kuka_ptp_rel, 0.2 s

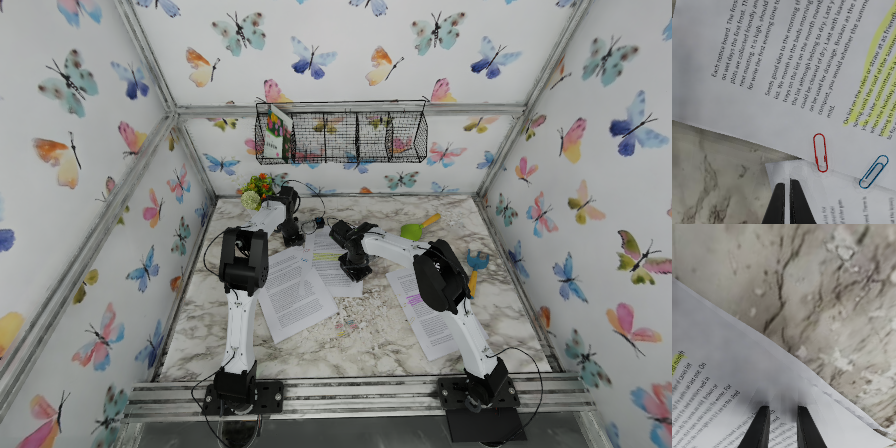R joints 41 135 108 -59 0 96, 349 3 15, 5 5 -100, -82 -58 -7, 20. L joints -10 135 111 -56 11 64, 480 190 37, 14 -20 -97, -96 -26 -8, 5. Camera -122 73 873, 63 -2 -77, -2 -100 0

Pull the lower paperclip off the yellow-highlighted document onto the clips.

R: PTP_REL {A1 -0.02, A2 0.00, A3 -0.15, A4 0.20, A5 -0.01, A6 -0.03}
R: GRIP(19.8)
L: PTP_REL {A1 -0.56, A2 -3.01, A3 -5.49, A4 5.41, A5 -2.90, A6 -19.88}
